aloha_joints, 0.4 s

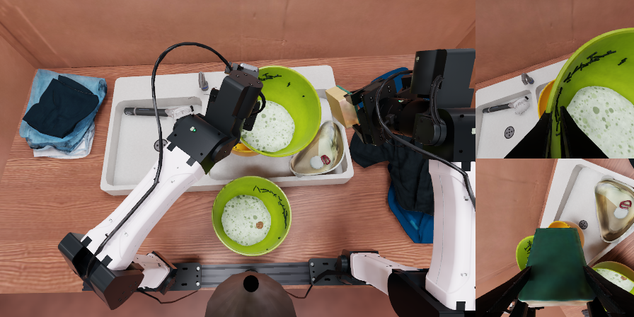R joints 0 78 104 -77 -19 66, 307 -203 386, 61 32 -73, -63 -37 -68, 55. L joints -39 89 91 -42 -25 -6, 379 29 342, 81 -12 -58, -27 -94 -19, 7. Camera 3 19 887, 38 2 -93, -3 -100 -4
[-0.686, 1.558, 1.595, -0.734, -0.428, -0.111, 0.08, -0.002, 1.362, 1.820, -1.341, -0.335, 1.152, 0.60]

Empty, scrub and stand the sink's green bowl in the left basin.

[-0.650, 1.506, 1.526, -0.789, -0.384, -0.238, 0.00, 0.263, 1.361, 1.864, -1.359, -0.191, 1.448, 0.16]
